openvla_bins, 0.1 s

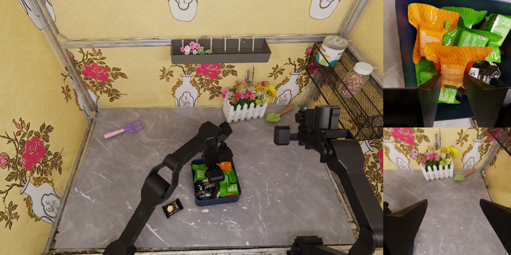R 355 10 769, 0 -20 98, 100 -2 0, 85. L 82 184 930, 9 71 69, 18 67 -72, 30. Camera 898, -1 -63 -78

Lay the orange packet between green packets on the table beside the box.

128 128 128 128 128 128 253 127 121 121 131 130 126 84
